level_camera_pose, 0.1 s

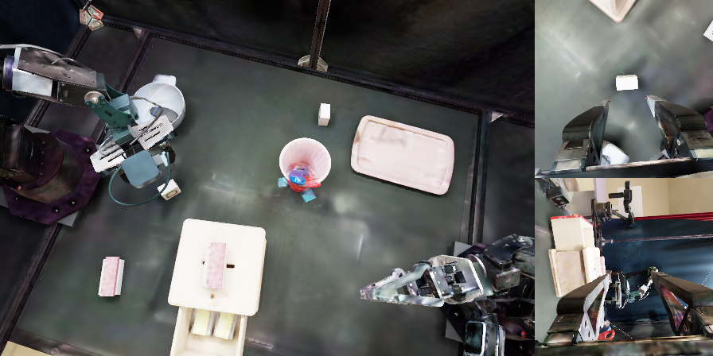R 146 497 3, -97 1 -24, -1 -100 0, 58. L -221 647 236, 19 95 -26, -84 2 -54, 52. Camera 723, 0 94 33, 100 0 0
R536624251403501476499400500058 L445662309519595474416502446052

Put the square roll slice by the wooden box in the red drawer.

R536624251403501476499400501058 L446667306519595474416502446053
